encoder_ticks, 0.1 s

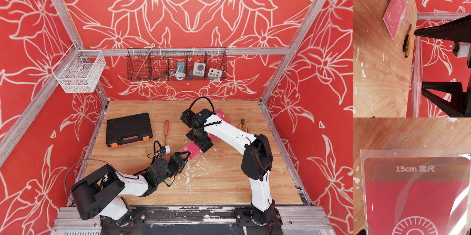R joints 42 118 107 -78 6 92, 308 -55 118, 9 -8 -99, -77 -64 -2, 85. L joints -51 84 17 54 -1 -88, 236 13 121, 63 -75 -21, 12 -18 98, 60. Camera -133 58 875, 64 0 -77, 0 -100 -1
2521,3391,3261,1157,2122,3091,85,1471,3002,2240,2665,2042,1043,60

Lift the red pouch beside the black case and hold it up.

2521,3391,3261,1157,2122,3091,74,1469,3000,2258,2659,2034,1040,60
